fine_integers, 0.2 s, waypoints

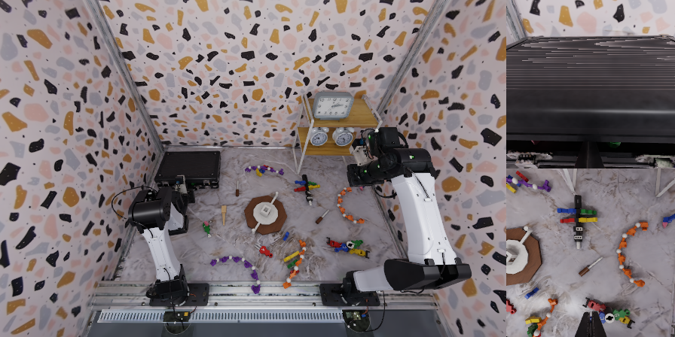R 293 -285 315, 44 5 -90, 8 -100 -2, 0. L 448 366 43, 97 8 -24, 8 -100 -2, 0. Camera -129 62 879, 64 -2 -77, 0 -100 2
29344,-28468,31493,-30231,-1131,-6995,0,44826,36559,4269,-24199,-806,-19021,0

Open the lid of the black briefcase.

29330,-28469,31487,-30234,-1138,-6970,0,46120,36267,7248,-23764,-766,-19669,0
